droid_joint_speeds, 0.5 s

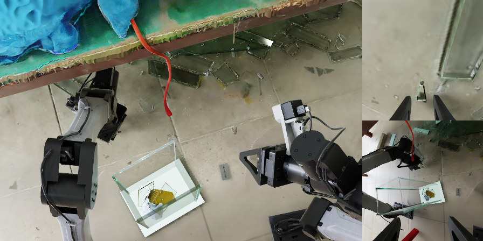R joints 44 54 87 -77 -1 49, 150 -124 402, 49 51 -71, 8 -83 -55, 63. L joints -17 122 76 -44 1 -69, 356 173 23, -1 0 -100, 79 -62 -1, 31. Camera 11 53 1321, 24 -5 -97, -20 -98 0

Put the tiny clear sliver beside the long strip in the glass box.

[0.00, 0.00, 0.00, 0.00, 0.00, 0.00, 0.32, 0.00, 0.01, -0.01, 0.02, 0.00, 0.00, 0.68]
